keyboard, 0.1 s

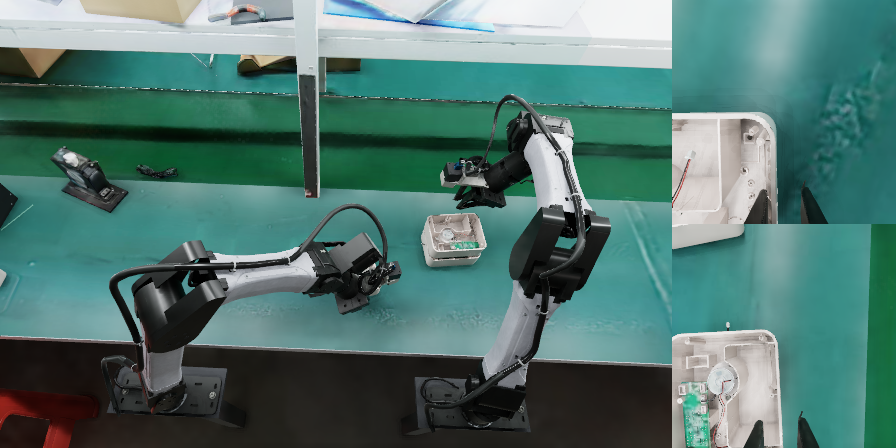R 293 735 499, -49 87 4, -2 -5 100, 18. L 69 845 314, 40 91 9, 25 -1 -97, 17. Camera 884, 1 86 51, 100 -1 0

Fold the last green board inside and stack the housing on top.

R> a10 f1 s7 e4 L> a6 r6 w1 k2 q2 l2 z11
